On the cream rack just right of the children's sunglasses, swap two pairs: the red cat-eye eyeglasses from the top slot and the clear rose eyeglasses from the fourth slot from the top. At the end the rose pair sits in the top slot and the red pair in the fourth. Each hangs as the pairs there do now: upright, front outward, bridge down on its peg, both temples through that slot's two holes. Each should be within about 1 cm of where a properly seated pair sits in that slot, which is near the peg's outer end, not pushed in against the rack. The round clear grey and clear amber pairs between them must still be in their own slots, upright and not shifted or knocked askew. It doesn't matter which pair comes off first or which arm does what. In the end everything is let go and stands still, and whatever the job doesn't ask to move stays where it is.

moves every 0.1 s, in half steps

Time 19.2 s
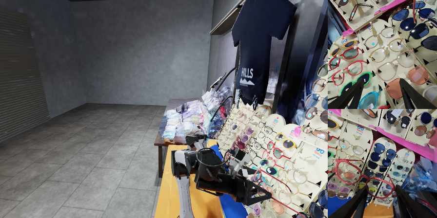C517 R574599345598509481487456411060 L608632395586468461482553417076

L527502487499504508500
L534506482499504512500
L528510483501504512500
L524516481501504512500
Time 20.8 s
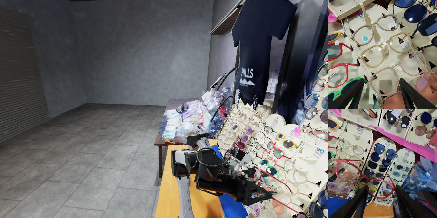C517 R574599345598509481487456411060 L618632391588478458473549417076

L502506498
L502504498
L502504498
L502504498
L502504498
L502504498
L502504500
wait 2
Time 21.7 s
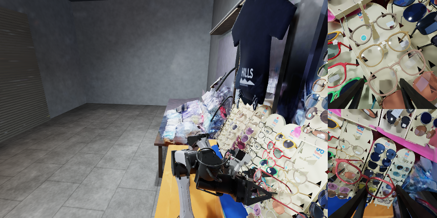C517 R574599345598509481487456411060 L618633391588479458473549417076

hold
L500500502498500502495
L500500502498500502495
L500500502500500500490
L500498502500500500490
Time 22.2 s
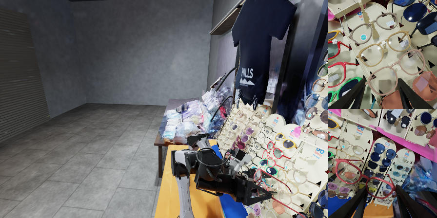C517 R574599345598509481487456411060 L618633391588479458473549417067

L500498502500500500490
L500498502500500500490
L500498500500500500495
L500498500500500500495
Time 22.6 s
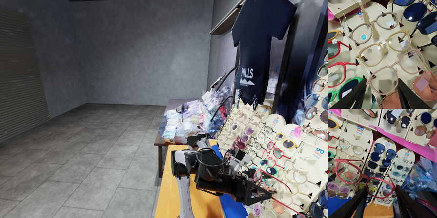C517 R574599345598509481487456411060 L618633391588479458473549417064

L498498500500500500495
L496498500500500500505
L494496501
L492494501
L490492501500498502500
L488492499
L488490501
L491490505
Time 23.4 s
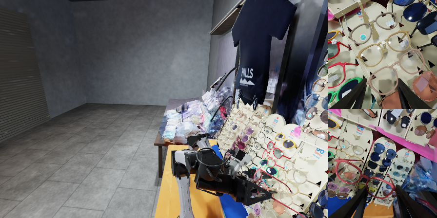C517 R573599345598509481487456411060 L618633391588479458472549417064

L491490505
L493490507
L491490507
L491490507
L493490507
L493488507500496504500
L493484507500494504500
L493482507501494506500
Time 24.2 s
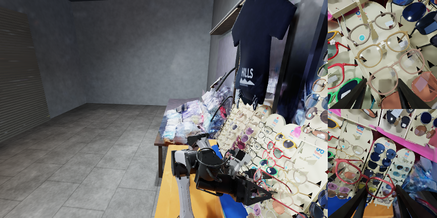C517 R573599345598509481487456411060 L618633390589480458472549418064

L495480509501494506500
L495476511501494506500
L495476509501496506500
L493474507
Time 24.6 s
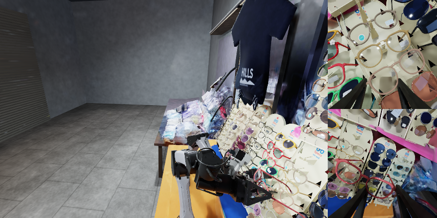C517 R573599345598509481487456411060 L618633390590483460473550418064

L492474505
L492476505
L492476505
L492476505
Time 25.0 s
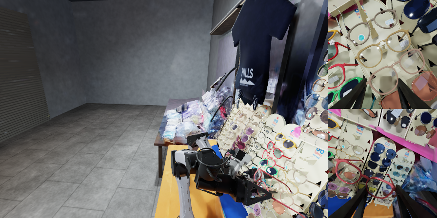C517 R573599345598509481487456411060 L618633390591484461473550418064

L492476505
L491474505
L492476505
L492476505
L492476505
L492476505
L492476505
L492476505
L492476505
L492476505
L492476505
L492476505
L491476505
L491476505
L492476505
L492476505
L492476505
L492476505
L492476505
L492474505
L491476507498500502500
L491478507
L489482507499502506500
L487484510499504508500
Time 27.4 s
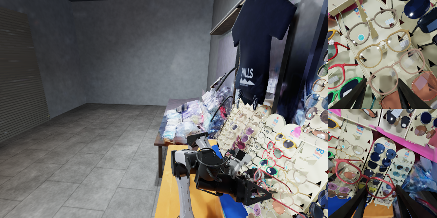C517 R573599345598509481487456411060 L618632390591485461472550418064

L485486510499504510500
L485490512501504508500
L487490511501504506500
L487490511
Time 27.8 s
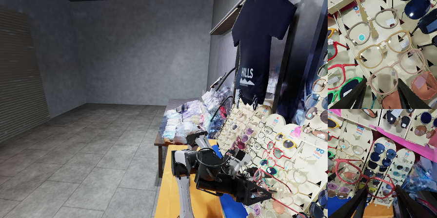C517 R573599345598509481487456411060 L618632390591487460470549418064

L487490510
L487490510
L487490510
L487492510
L489492509
L489490511
L489490511
L487490510
L487492510
L487490510
L487492510
L487492510
L489492509
L489490511
L487492510
L487492510
L487492510
L489492511
L489492509
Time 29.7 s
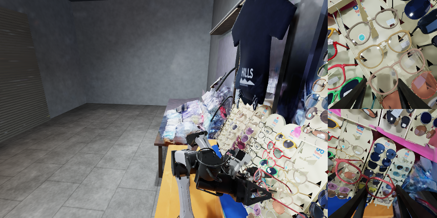C517 R573599345598509481487456411060 L618632390591488459469548418064

L491492511
L491492511
L491492511
L491492511
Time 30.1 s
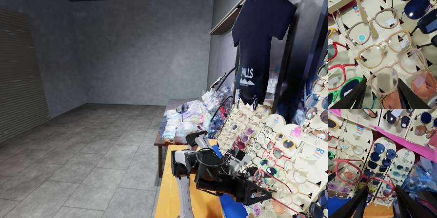C517 R573599345598509481487456411060 L618632391590489459469549418064

L491490511
L491488511
L489484513
L489480513496500498500
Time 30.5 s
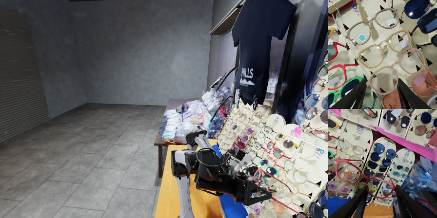C517 R573599345598509481487456411060 L618632391591490459469549419064

L489478513
L489478513494500499500
L489478511494500497500
L489478511494500497500
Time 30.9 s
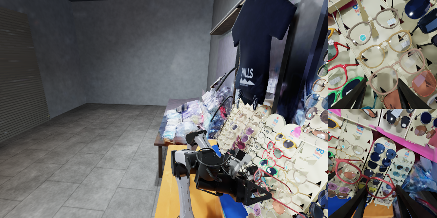C517 R573599345598509481487456411060 L617631391591490459468549419064

L489478511494500497500
L489478511494500497500
L489478511494500497500
L489478511494500497500
L489478511494500497500
L489482509494500497500
L493486509
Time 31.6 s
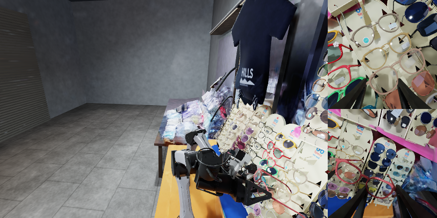C517 R573599345598509481487456411060 L616630392590489458468548419064

L499492506
L501494506
L501494506
L501494506
L501494506
L501494506
L501492506
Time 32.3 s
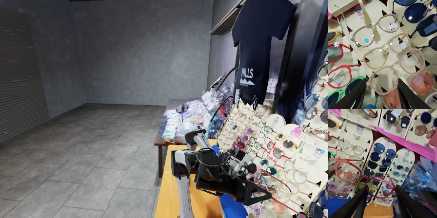C517 R573599345598509481487456411060 L616630392590489458467548419064

L500492504
L500492504
L500492504
L500492504
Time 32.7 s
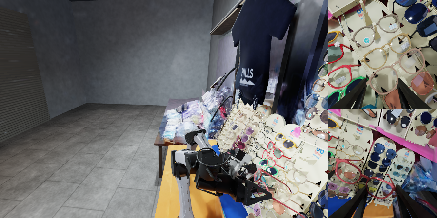C517 R573599345598509481487456411060 L616630392590489458468548418064

L500492504
L500492504
L500494504
L500494504
L502496502
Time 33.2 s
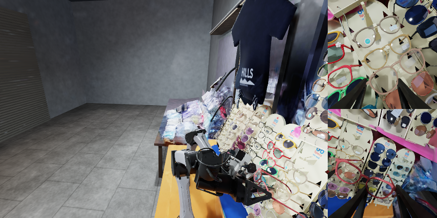C517 R573599345598509481487456411060 L616629392590488458468547418064

L502496502
L498496502
L496494502502496500500
L490492501
L486490500
L480488500
L476488499504496498500
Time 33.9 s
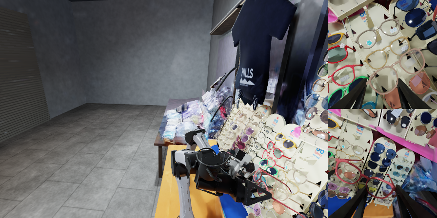C517 R573599345598509481487456411060 L613628392590488459469546417064

L470486499
L466488498
L464484500502498500500
L464482504
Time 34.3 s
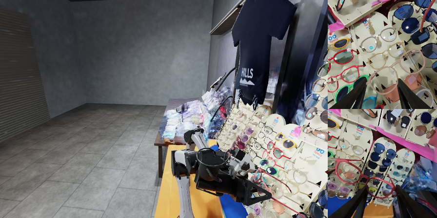C517 R573599345598509481487456411060 L607625392590486459469546417064

L466480504502496500500
L468480504502494502500
L472478501504494502500
L474472501504496502500
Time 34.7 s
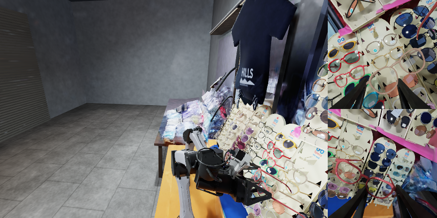C517 R573599345598509481487456411060 L603621393591486462471544415064

L466464500
L458458499506498501500
L446454500508498501500
L440454501510498501500
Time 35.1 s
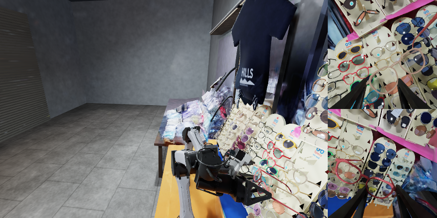C517 R573599345598509481487456411060 L596616394591484462471541414064

L443452510513496507500
L450450518513496513500
L459446527516496518500
L465448532514496521500
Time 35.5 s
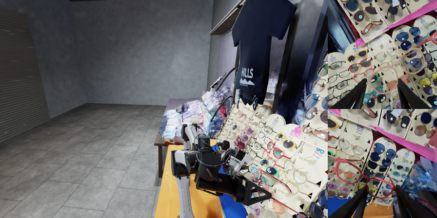C517 R573599345598509481487456411060 L586603397592488463470539413064

L477442525515498510500
L485442514518498500500
L499432494521498488500
L508416481522498477500
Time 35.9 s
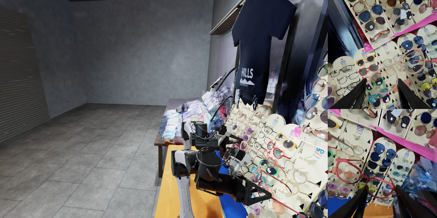C517 R573599345598509481487456411060 L583591402593488464470536412064

L518408460521500471500
L527410437519502468500
L542438423521502470500
L552462424521504473500
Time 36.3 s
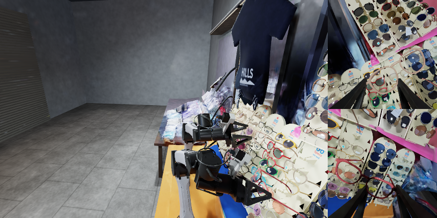C517 R573599345598509481487456411060 L588573400591476467478539411064

L561496433522506483500
L562518441519508490500
L550530444519510494500
L544542441520510498500
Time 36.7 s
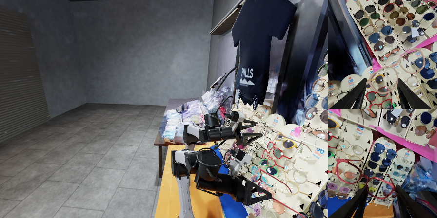C517 R573599345598509481487456411060 L596570400591471469482541410064

L539548435520512502500
L539552433520510502500
L529550438521510504500
L526546443519510504500
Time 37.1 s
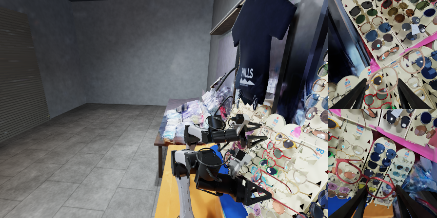C517 R573599345598509481487456411060 L600572398590472467481542411064

L524542447517510504500
L528542449516508502500
L531542450516508502500
L526542449517508504500
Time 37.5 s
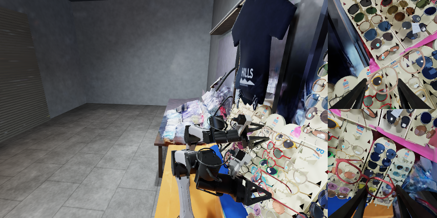C517 R573599345598509481487456411060 L602573398590473467481542411064

L526544447517508504500
L526546447517508504500
L524544447517508504500
L520542449517508504500
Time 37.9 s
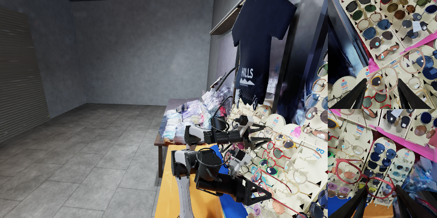C517 R573599345598509481487456411060 L604574397590473467480542411064

L517540450517508504500
L515538452516508502500
L515536452516508502500
L515536452516506502500
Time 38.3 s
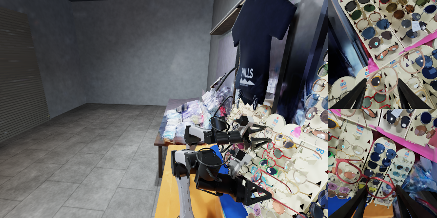C517 R573599345598509481487456411060 L604574397590473466479542412064

L515536454516506502500
L517536454516506502500
L515536454514506502500
L515536454514506502500
L515536454514506502500
L515536454514506502500
L515536454514506502500
L514534460514506502500
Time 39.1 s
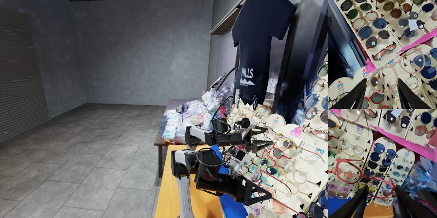C517 R573599345598509481487456411060 L605577394590475464478545413064

L509526473512504503500
L503508490506502501500
L500496500
L500492502
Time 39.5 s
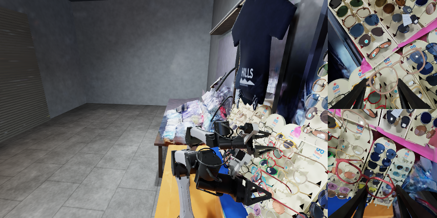C517 R573599345598509481487456411060 L606579391590477462477548416064

L500496502
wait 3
L502498502
L506498501500500504500
L510500501501500506500
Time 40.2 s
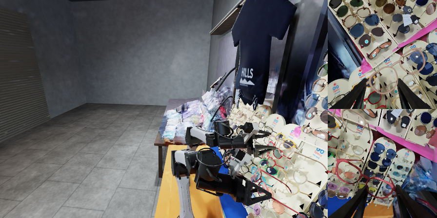C517 R573599345598509481487456411060 L606579391590477462476548415064

L514502500503498508500
L514508498503498508500
L511512495505498508500
L508514495505498506500
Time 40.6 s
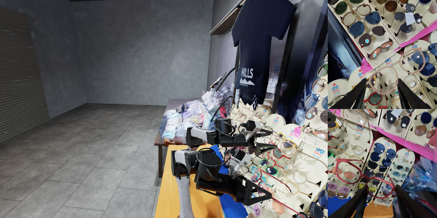C517 R573599345598509481487456411060 L608578392590480462475547415064

L506510495504498504500
L504508500
L502504502
hold
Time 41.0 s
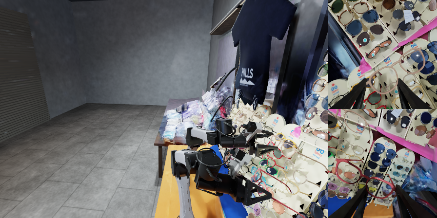C517 R573599345598509481487456411060 L608579391591481462475548416064

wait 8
L504502502
L506504501
L510506501500500502500
L512508499
L514512496
